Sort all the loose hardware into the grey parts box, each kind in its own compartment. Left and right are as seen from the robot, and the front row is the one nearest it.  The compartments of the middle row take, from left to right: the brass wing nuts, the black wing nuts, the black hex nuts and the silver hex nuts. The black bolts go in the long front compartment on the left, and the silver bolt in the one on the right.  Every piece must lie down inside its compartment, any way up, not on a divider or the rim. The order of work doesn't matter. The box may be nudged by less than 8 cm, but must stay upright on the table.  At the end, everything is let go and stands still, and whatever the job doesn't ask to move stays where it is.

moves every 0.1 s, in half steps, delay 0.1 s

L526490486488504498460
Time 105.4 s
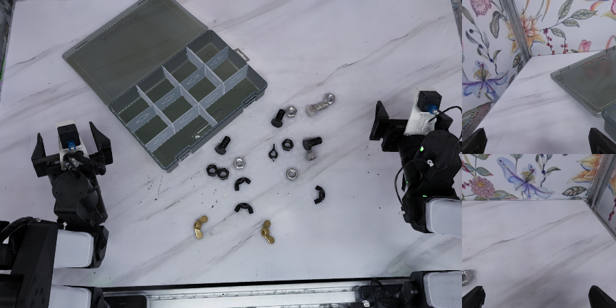C571 R586699347504530595600497497095 L417695332460514591590524536095

L551480469477506494460
L597490440449512489469
L618528416418514486489
L631580397377516487494
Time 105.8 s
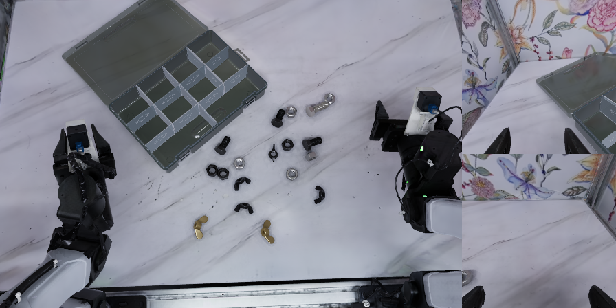C571 R586699347504530595600497497095 L431685328472519594595519524045

L643604369351520489500
L657604341334526489500
L667590319326528488500
L672590301324530488500
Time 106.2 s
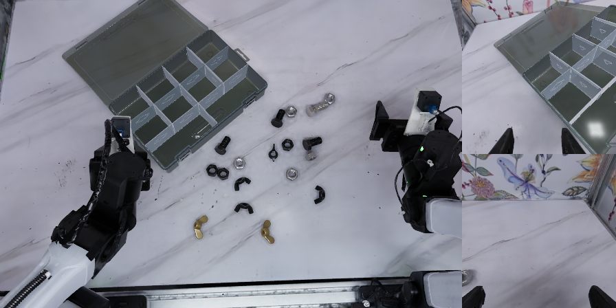C571 R586699347504530595600497497095 L453695321489564576598519499045

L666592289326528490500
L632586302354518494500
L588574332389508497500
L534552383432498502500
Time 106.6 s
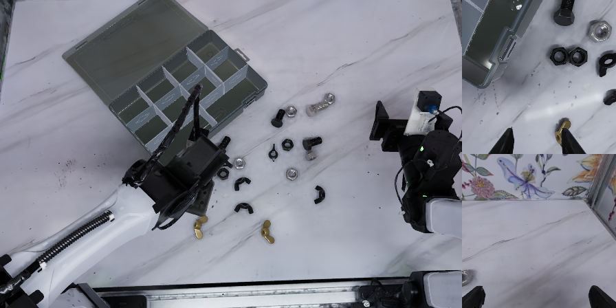C571 R586699347504530595600497497095 L481710296501599513596502471045

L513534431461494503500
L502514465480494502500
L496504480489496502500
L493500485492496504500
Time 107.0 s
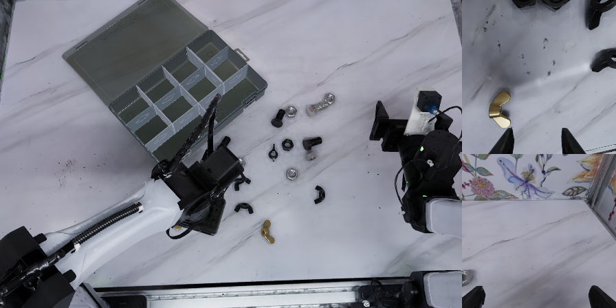C571 R586699347504530595600497497095 L483713291503600503596498472045

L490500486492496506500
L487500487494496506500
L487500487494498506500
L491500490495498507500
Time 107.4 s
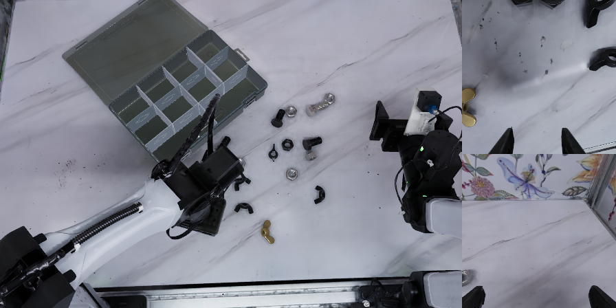C571 R586699347504530595600497497095 L483713291503600502596498473045

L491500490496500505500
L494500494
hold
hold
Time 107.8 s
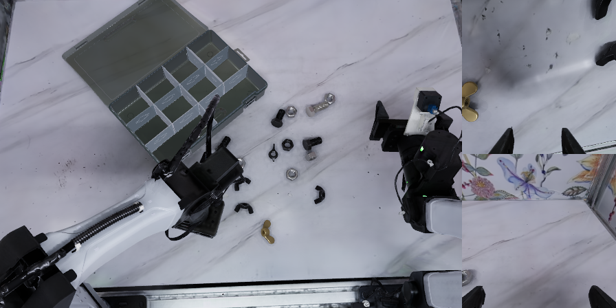C571 R586699347504530595600497497095 L481713290501600500596499474045

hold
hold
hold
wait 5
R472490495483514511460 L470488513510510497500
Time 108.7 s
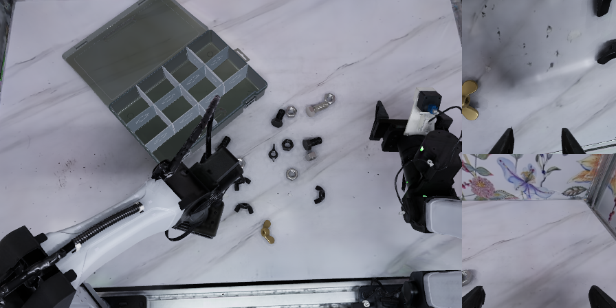C571 R586700347505531595600497496085 L481713290501600500596499473045

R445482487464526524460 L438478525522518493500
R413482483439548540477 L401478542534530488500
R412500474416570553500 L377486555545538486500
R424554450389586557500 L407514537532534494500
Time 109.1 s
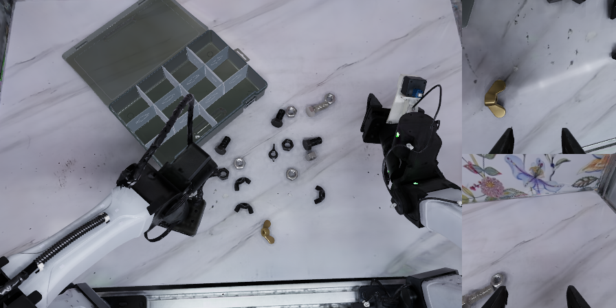C571 R569690350505544589599512488054 L468709294508599511594497467045

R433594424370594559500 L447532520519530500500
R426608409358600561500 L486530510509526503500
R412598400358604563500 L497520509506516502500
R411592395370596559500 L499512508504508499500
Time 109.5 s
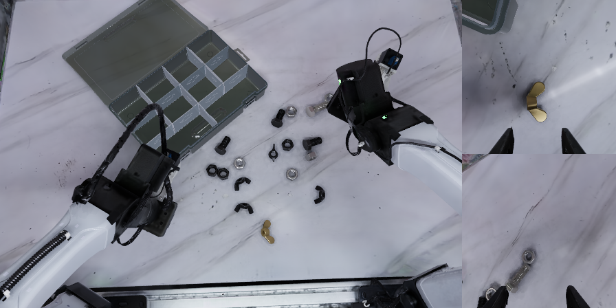C571 R556699350511585552582521447054 L462712295509598517590499456045

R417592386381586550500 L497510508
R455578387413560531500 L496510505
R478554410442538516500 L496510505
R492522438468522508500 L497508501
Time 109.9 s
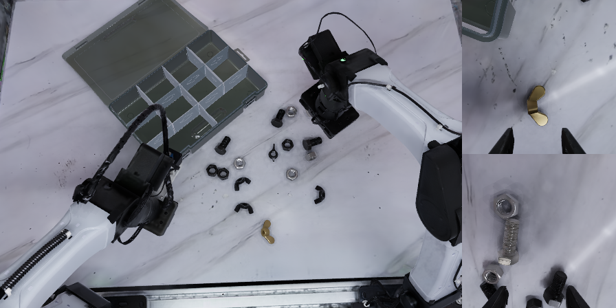C571 R546712342502600508556506418054 L462713296509598518589500455045

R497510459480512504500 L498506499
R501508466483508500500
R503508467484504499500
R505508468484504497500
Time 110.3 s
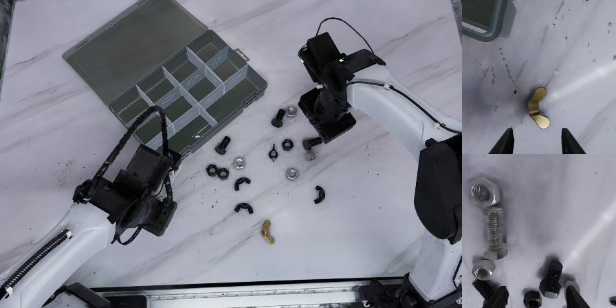C571 R545712340499600506553506415054 L462713296509598518589500455045

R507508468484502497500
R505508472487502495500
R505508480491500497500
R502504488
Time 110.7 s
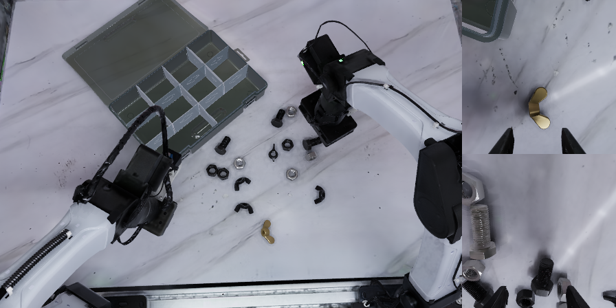C571 R545713337500600501552501414054 L462713296509598518589500455045

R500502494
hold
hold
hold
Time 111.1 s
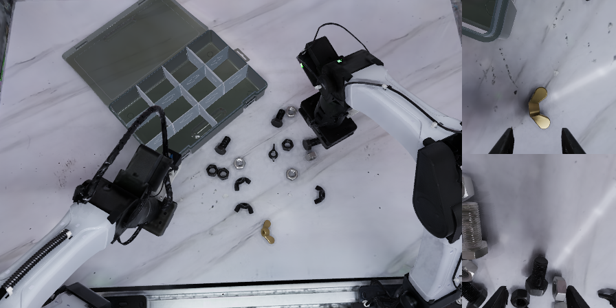C571 R545713337500600500552500415054 L462713296509598518589500455045

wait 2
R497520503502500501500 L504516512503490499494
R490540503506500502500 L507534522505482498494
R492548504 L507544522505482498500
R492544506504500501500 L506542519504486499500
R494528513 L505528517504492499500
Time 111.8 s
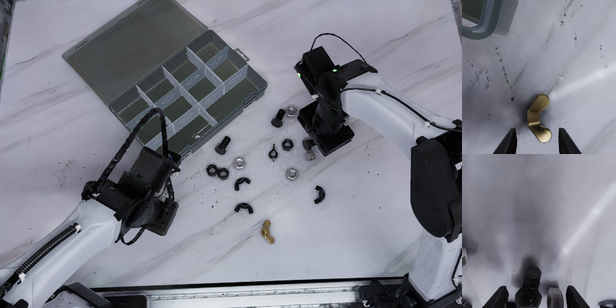C571 R545720334501600498552498415054 L462720296509598517592499460040

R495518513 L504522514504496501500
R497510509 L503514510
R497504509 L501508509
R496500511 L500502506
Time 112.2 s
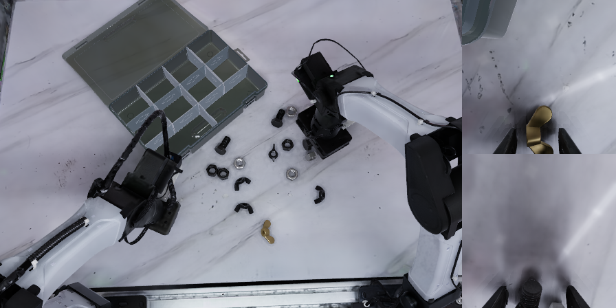C571 R545722334501600499552499415054 L462722297509598518592499461040

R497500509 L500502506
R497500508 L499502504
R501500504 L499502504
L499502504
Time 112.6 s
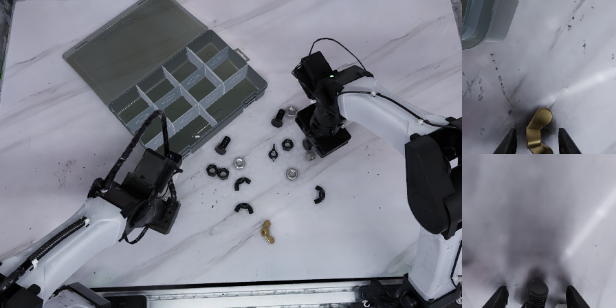C571 R545722336500600501552501415054 L462722298509598518592499461040

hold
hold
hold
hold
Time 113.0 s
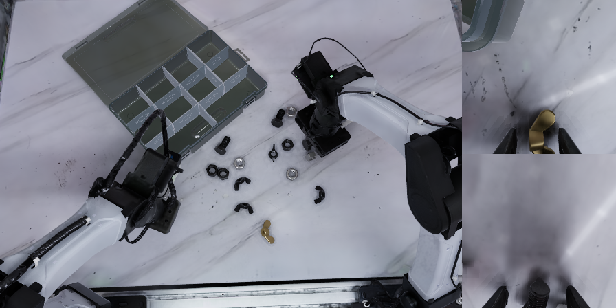C571 R545722336500600501552501415054 L462722298508598519593500462040

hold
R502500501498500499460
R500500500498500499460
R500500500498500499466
